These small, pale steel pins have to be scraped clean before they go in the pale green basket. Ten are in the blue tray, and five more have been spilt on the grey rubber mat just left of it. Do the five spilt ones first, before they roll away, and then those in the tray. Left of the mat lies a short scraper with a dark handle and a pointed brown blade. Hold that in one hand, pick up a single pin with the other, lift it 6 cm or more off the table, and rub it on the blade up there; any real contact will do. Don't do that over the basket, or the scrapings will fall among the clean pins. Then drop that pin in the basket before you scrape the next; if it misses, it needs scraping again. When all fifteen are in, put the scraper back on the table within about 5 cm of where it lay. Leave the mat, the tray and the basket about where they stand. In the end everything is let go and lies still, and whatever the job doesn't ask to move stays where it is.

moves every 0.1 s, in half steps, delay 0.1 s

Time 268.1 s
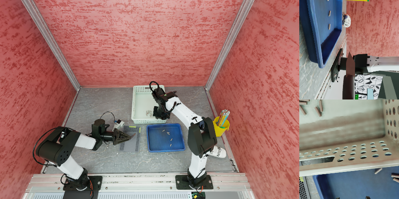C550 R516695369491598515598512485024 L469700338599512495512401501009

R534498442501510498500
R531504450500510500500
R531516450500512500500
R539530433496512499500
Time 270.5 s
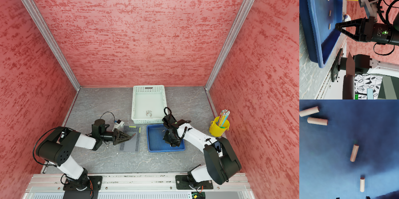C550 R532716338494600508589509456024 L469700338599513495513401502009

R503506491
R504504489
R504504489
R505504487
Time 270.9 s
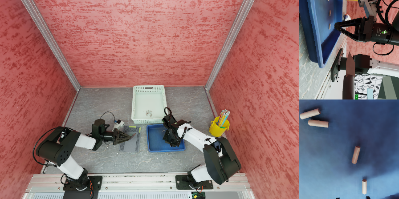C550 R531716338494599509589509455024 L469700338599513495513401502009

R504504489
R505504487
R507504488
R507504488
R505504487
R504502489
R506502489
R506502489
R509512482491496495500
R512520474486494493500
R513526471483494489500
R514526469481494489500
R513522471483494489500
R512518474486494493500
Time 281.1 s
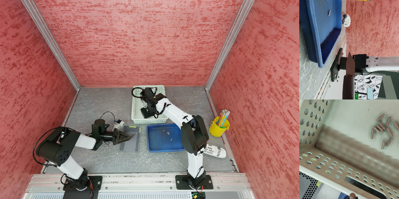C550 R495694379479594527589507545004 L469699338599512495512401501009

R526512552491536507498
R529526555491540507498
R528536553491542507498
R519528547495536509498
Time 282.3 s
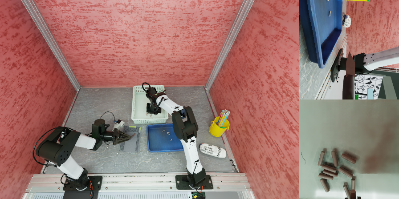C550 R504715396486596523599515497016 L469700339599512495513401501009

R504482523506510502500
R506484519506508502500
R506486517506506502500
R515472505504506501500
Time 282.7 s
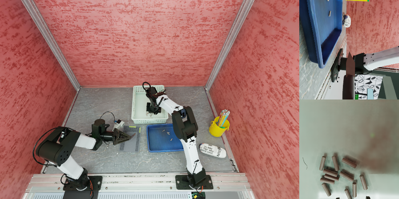C550 R504715397486596525599516495024 L469700339599512495513401501009

R522454493502508501500
R531422473498514499500
R542390454494520498500
R553368432492526499500
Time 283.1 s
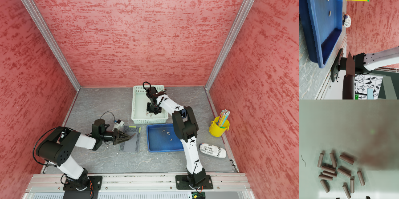C550 R505712396486596523598516493024 L469700339599513495513401502009

R562360418492530499500
R566390413490530498500
R570426408489528496500
R569462404485526495500
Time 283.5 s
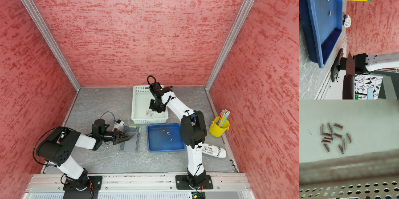C550 R511695386487597522597517482024 L469700339599513495513401502009

R569490406483526494500
R565498411487526495500
R563498416491526497500
R558506423492524497500
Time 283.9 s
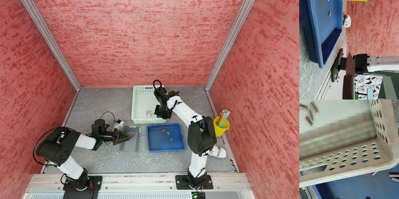C550 R519695371492599514595512472024 L469700339599513495513401502009

R553514430494524498500
R549524435496524499500
R545530440496524499500
R543532446498524499500
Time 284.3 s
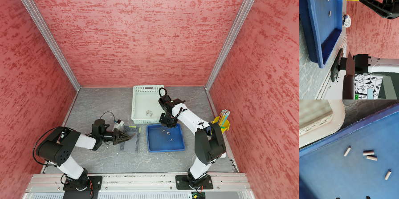C550 R527701357495600508592508463024 L469700339599513495513401502009

R541532451500524500500
R538532454500522500500
R533526461500520500500
R527518472502518501500
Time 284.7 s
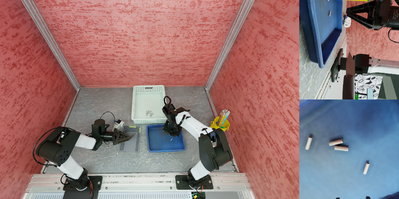C550 R533709347497600504589504455024 L469700338599513495513401502009

R520508482502516501500
R510508495504518501500
R503508503505520504500
R500508506505522504500
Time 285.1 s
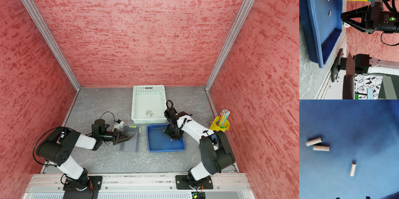C550 R535713344497600503586504450024 L469700338599513495513401502009

R501508504503520503500
R498510506503520503500
R499510502501518503500
R498514499499518502500
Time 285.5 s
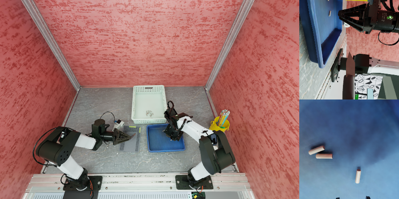C550 R534714346496600507582507443024 L469700338599513495513401502009

R498516499497518501500
R499514497497514501500
R501508496498510499500
R502502494498506499500
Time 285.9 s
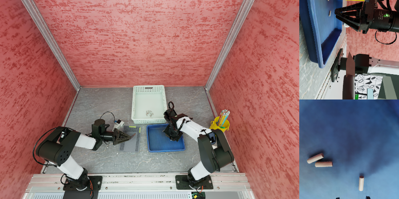C550 R534717347495600507578508438024 L469700338599513495513401502009

R502500494498506499500
R503500492
R503500491
R503500491
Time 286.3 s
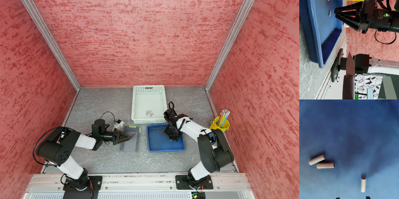C550 R534717347495600508577509437024 L469700338599513495513401502009

R503500491
R503500491
R505500491
R505500491
R505500491
R505500491
R505500491
R507508486491504497500
R509516482487504495500
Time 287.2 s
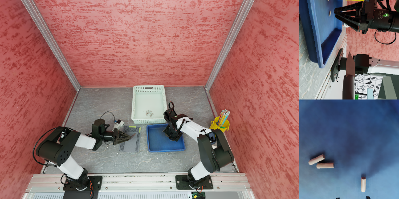C550 R534717347495600508577509437024 L469700338599513495513401502009

R511520481485502495500
R511522481485502495500
R509518482487502495500
R506516483487502495500
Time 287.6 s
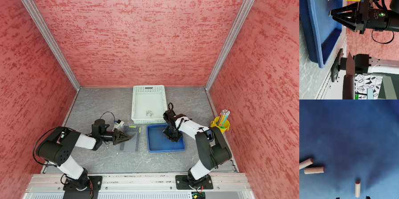C550 R534720345497600503577504436024 L469700338599513495513401502009

R506514483489502496500
R507514486489500496500
R507512486491500497500
R507514486489500496500
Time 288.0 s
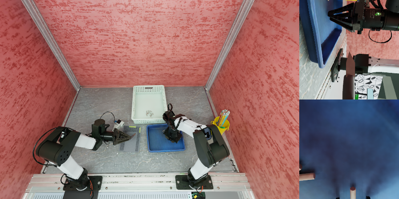C550 R535722344499600500576501435024 L469700338599513495513401502009

R505512487491500497500
R505512487491498497500
R505512487491498497477
R507512488491498497477
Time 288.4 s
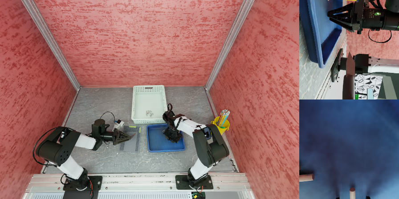C550 R535722344499600499576500435016 L469700338599513495513401502009

R507514488491500497492
R507512486491500497500
R507512486491500497500
R507512486491500497500
R505494487492494497498
R505476487494490498498
R495456485499476497498
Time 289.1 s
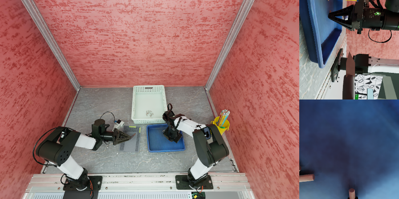C550 R535722344499600499577500436003 L469700338599513495513401502009

R484434490504462499498
R467422498512452502498
R459420502516448504498
R454432498514446503498
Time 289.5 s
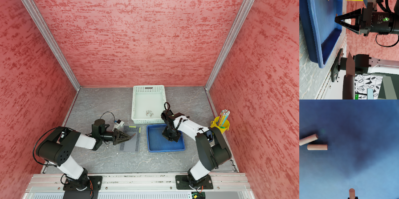C550 R531715343498600500586502449003 L469700338599513495513401502009

R452440497512446502498
R447444500515448501498
R442446500516448504498
R440448501518448504498
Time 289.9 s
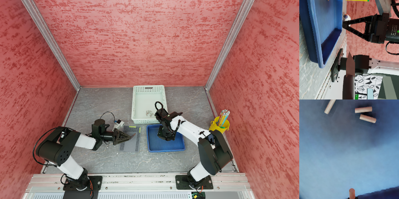C550 R522709342495600504596506473003 L469700338599513495513401502009

R439448503518448504498
R438446507519448505498
R436446506519448505498
R436450506520448503498
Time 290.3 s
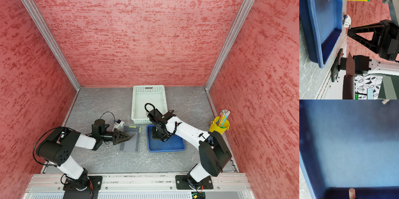C550 R512703341491599509600510499003 L469700338599513495513401502009

R436454506520446503498
R436456506518446502498
R435460508518446502498
R433460509518446502498
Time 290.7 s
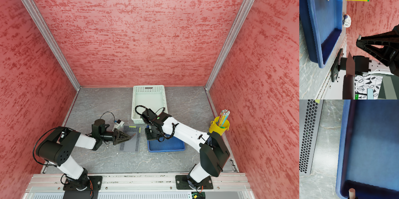C550 R501698340485598513596511526003 L469700338599513495513401502009

R431460507518446504498
R431458507518448504498
R434460506518450504498
R447466506513460505498
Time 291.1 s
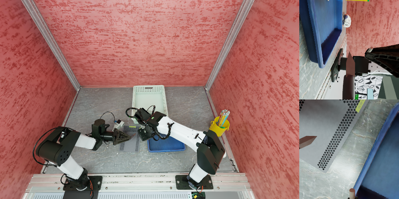C550 R491693340480597516586510550003 L469700338599513495513401502009

R459486506512462502498
R469502510513462500498
R471508509511464500498
R469508510512468502498
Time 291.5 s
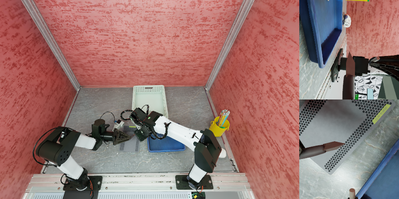C550 R487693340478596516576507564003 L469700338599513495513401502009

R473510509510470502498
R474510507510472502498
R479508505508480503498
R481510506508480503498
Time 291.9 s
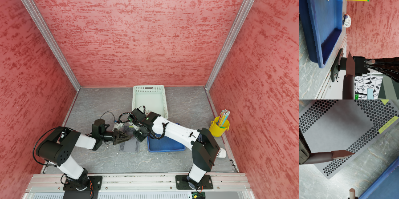C550 R484694341477596517568504573003 L469700338599513495513401502009

R481510506508480503498
R481508506506480502498
R481506506506482502498
R483504505506488502498
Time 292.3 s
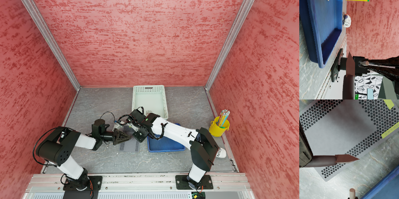C550 R483696341476596517563502578003 L469700338599513495513401502009

R484500503503490503498
R487500502503494503498
R489500502503494503498
R489500502503494503498
